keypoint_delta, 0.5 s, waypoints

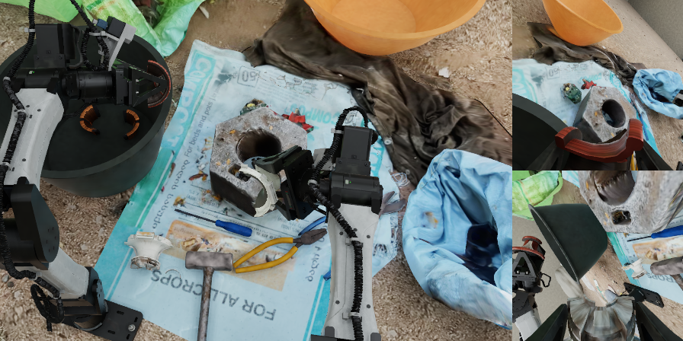R 20 806 430, -71 56 43, 27 77 -57, 64. L -194 770 624, 85 39 36, 52 -52 -68, 65. Camera 1051, 0 87 49, 100 0 0

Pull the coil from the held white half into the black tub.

R534450465552588472581505561 L419517492399654488376576486
